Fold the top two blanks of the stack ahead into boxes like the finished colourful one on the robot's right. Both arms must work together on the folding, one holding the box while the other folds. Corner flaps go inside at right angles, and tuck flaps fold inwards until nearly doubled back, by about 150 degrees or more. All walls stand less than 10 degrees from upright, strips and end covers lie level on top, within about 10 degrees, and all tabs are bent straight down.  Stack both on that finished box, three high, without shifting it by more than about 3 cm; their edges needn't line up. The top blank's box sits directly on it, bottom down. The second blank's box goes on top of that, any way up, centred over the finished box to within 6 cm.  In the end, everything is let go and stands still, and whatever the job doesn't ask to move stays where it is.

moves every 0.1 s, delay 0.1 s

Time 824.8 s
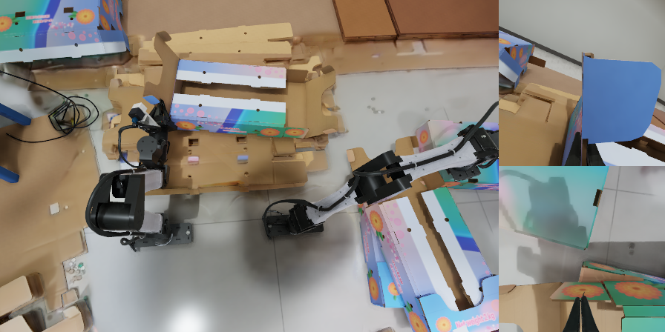C569 R668706325543590510522500402000 L435698380499484599591459494003

R506517501
R504519501
R502519500500500503500
R499524500499499505500
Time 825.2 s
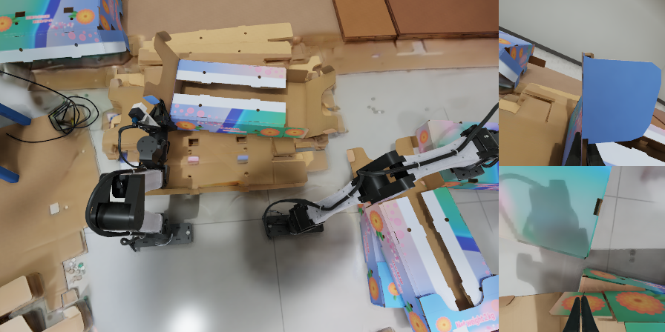C569 R671707326545589510522500402000 L435698380499484599591459494003

R499524500499499505500
R499526500499500505500
R499527500499500505500
R499527500498500505500
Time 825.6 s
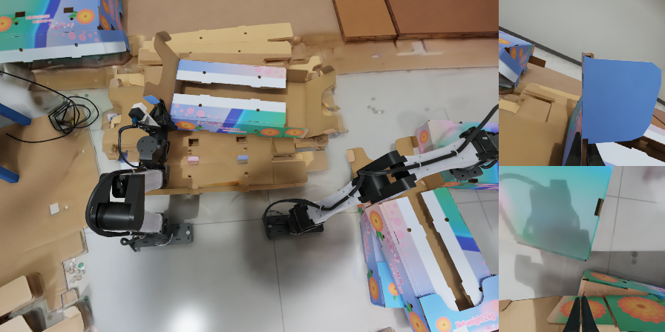C569 R672709326545589511523500403000 L435698380499484599591459494003

R498525500498500505500
R497522500498500505500
R497519499498500505500
R497518499499500505500
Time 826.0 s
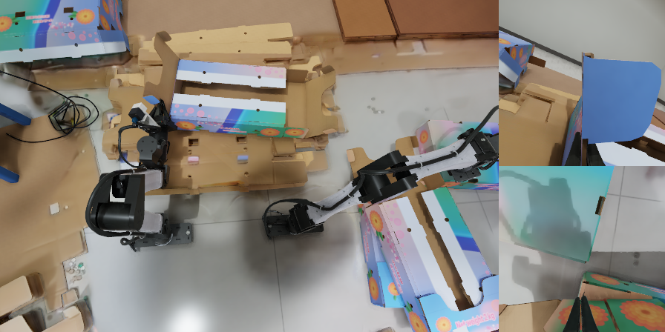C569 R672711326545589511523500403000 L435698380499484599591459494003

R497517499499500505500
R497516499499500505500
R497514500499500504500
R496510499499500503500
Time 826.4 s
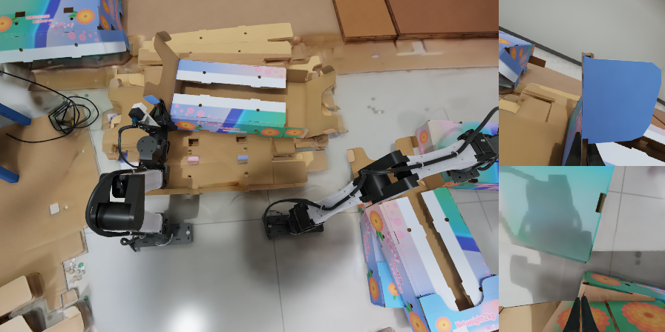C569 R672714326543590510523500403000 L435698380499484599591459494003

R497505500
hold
hold
hold
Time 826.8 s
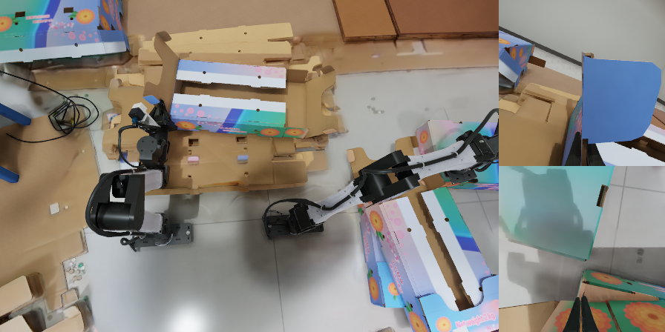C569 R672716326541591510523500403000 L435698380499484599591459494003

R494500499
R490500498
R489497498
R492485499501500496500
R493477499501500494500
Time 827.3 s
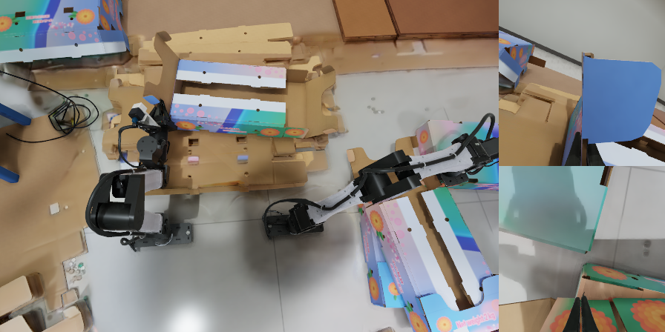C569 R668722325535593508523500403000 L435698380499484599591459494003

R494473499502500492500
R494473499502500492500
R493476499502500493500
R495477500501500494500
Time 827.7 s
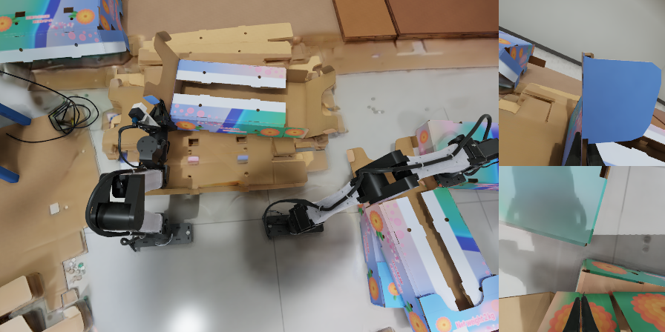C569 R666721325536593509523500403000 L435698380499484599591459494003

R498478501501500494500
R501461509496500492500
R503444518492499489500
R502439528486498484514
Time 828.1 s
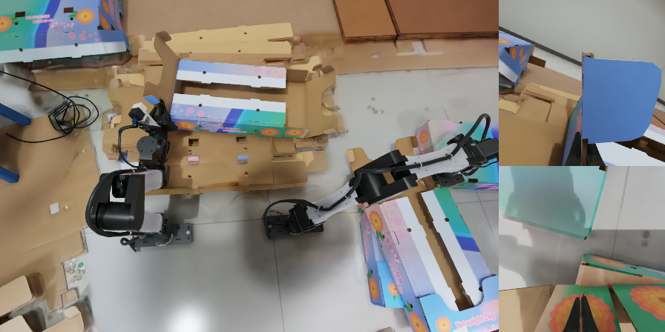C569 R664718325536593507523498403000 L435698380499484599591459494003

R499453533482497482507
R487477529478499486507
R484483524476501485500
R483484521476502484509
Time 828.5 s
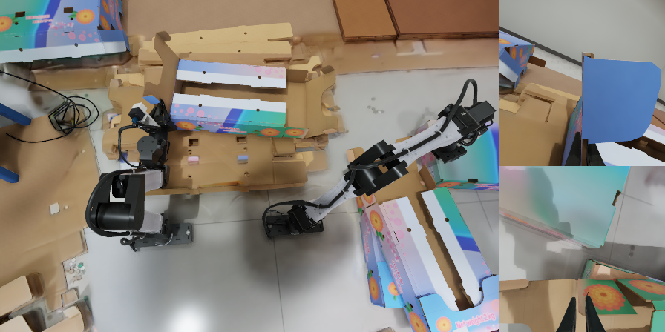C569 R661707338548588495530478407009 L435698380499484599591459494003

R480486518475502484507
R479490516475502483510
R478494514475502483507
R477498513475502482509
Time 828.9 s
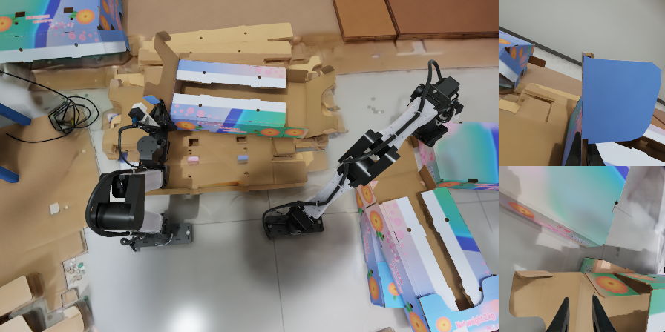C569 R653707348559578478531453418021 L435698380499484599591459494003

R478499513476501481506
R479502514476501481509
R479503515476501481507
R478502516476501481510
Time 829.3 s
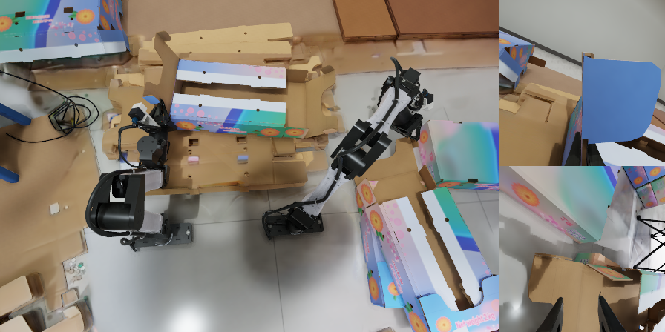C569 R644710355569562463527430434033 L435698380499484599591459494003

R479501517478500480507
R489494515488500481500
R500494510495500482500
R506494504498500483500
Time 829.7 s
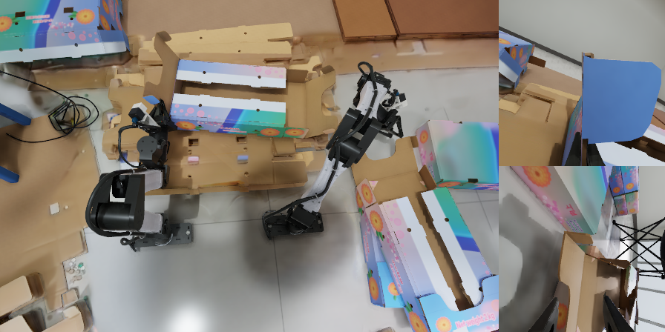C569 R635717359575544451522413455041 L435698380499484599591459494003

R506500501496499486500
R504503500496499490500
R504504499495499492505
R504502500495499493505
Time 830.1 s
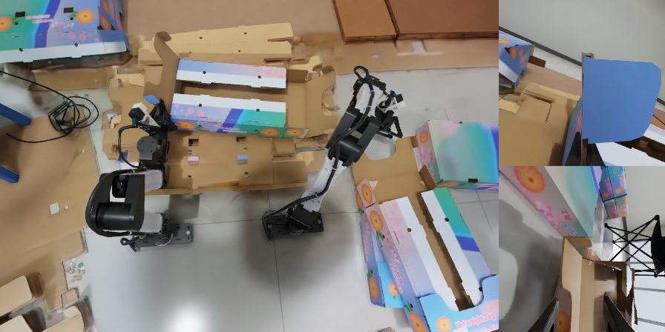C569 R636719359579536451515411458042 L435698380499484599591459494003

R503503500495499493500
R503504501495499493500
R502503501496499493500
R502502501496499493500
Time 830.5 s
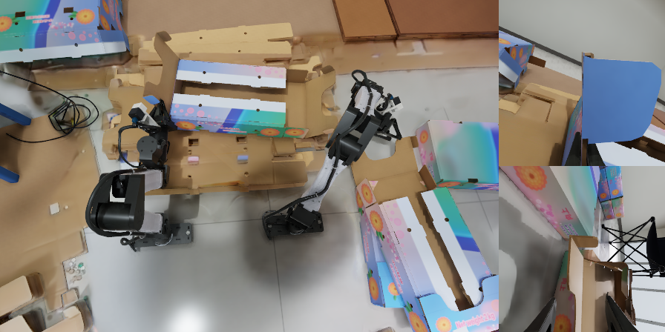C569 R637722359580533449513409462045 L435698380499484599591459494003

R503502501497499493500
R503500502498499493500
R502497501498499494500
R502495501499499495500
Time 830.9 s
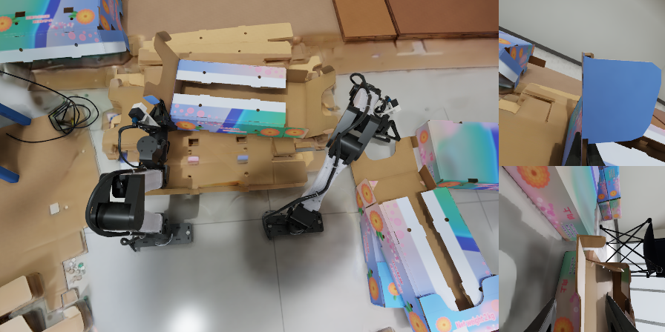C569 R637724359581530449512407464045 L435698380499484599591459494003

R502494502499499495500
R501493502499499495500
R501493502499500495500
R501494501500500496500
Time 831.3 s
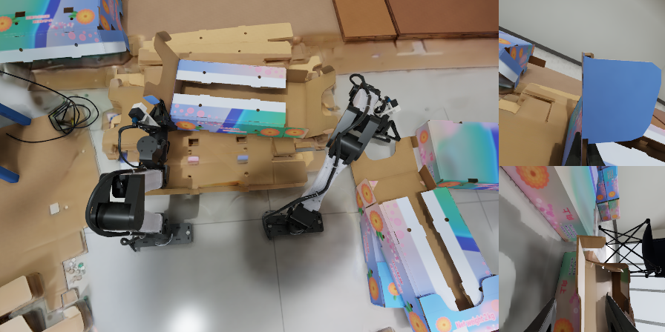C569 R637724359581528449510407465045 L435698380499484599591459494003

R501496503501500497500
R501496503
R500497502
R500498503
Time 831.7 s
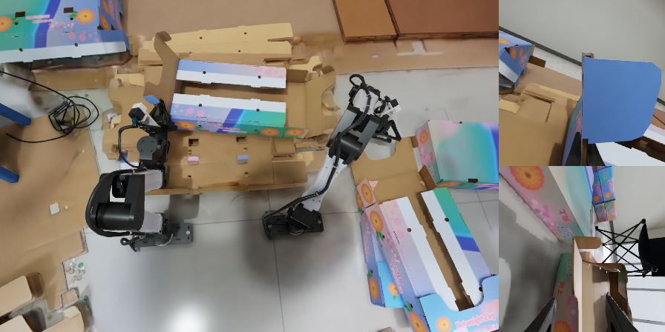C569 R638723358582526449508406466045 L435698380499484599591459494003

R500498503
R500499502
hold
hold
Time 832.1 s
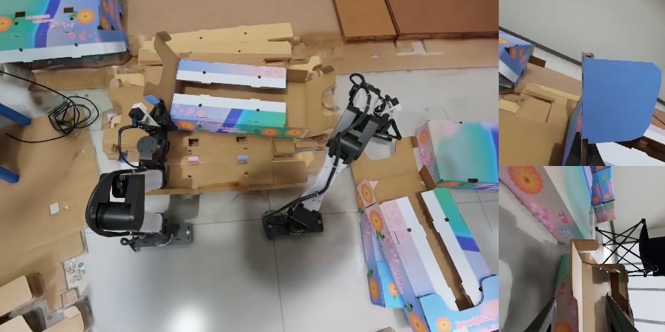C569 R638723359582526449507407464045 L435698380499484599591459494003

hold
R499484501507497500486
R498467502514495500486
R500463485517492502481
R503462471519491502488
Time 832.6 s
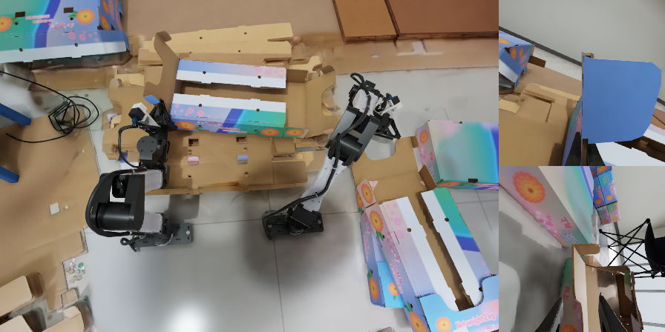C569 R639721361584529455505411454029 L435698380499484599591459494003

R505476457514490505484
R509493449508491507489
R506505461503491509495
R505511465502490508500
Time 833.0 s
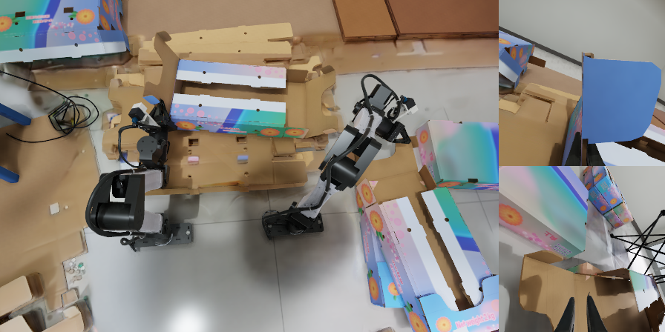C569 R641712350588535467505425434010 L435698380499484599591459494003

R507511466506491505500
R505507469505492505500
R506509469504493504500
R507511471506492503500
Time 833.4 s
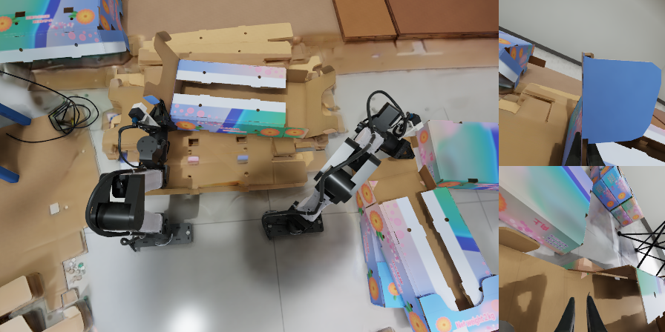C569 R644716339588539474510430430010 L435698380499484599591459494003

R505512473504493503500
R504511476503493503491
R503508481504493501491
R503507480504494501500
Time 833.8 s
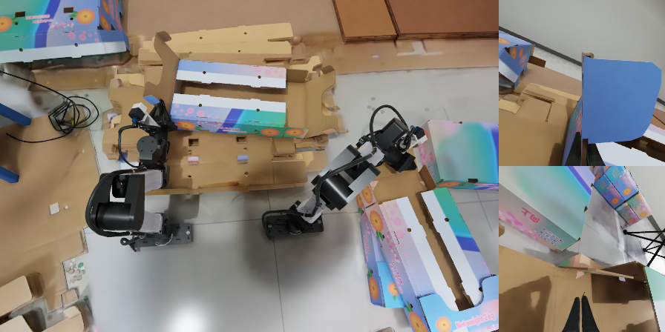C569 R647720330588542478513433427000 L435698380499484599591459494003

R502505483503495501500
R501503487503495501500
R499499492503495500500
R501495496502496499500
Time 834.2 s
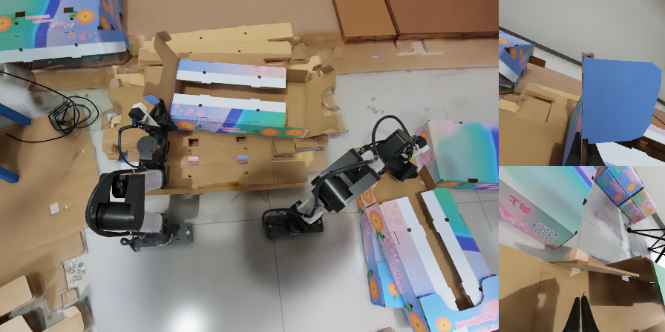C569 R649724325588544480515435425000 L435698380499484599591459494003

R503492499502496499500
R505491500502497499500
R508490501502497499500
R510489502502497498500
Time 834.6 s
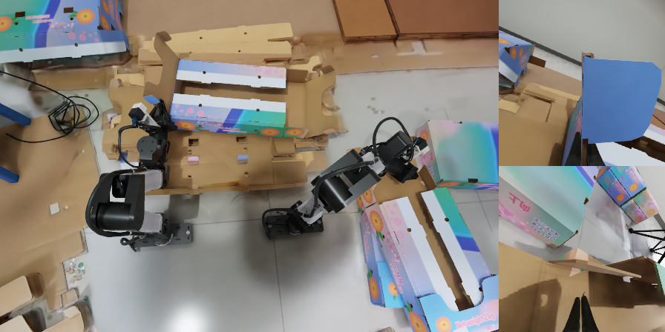C569 R650724324588544482517436425000 L435698380499484599591459494003

R509490502502498499500
R506494501
R505496501
R504497500
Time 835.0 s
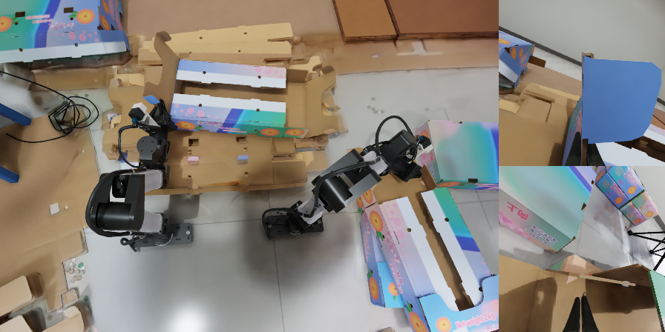C569 R651722325588543482516436425000 L435698380499484599591459494003

R503497500
R502497500
R501497501
R501497501
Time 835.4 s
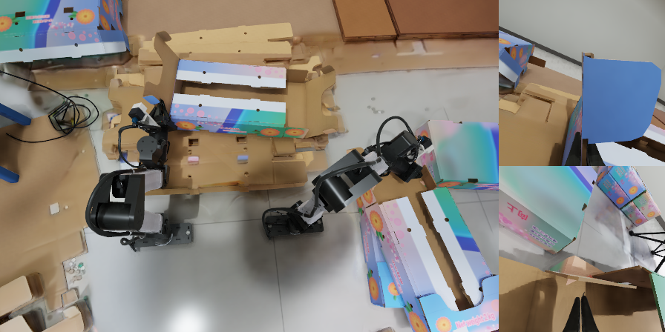C569 R652722325588544483517437425000 L435698380499484599591459494003

R501496500
R500497500
R500497499
R500498500
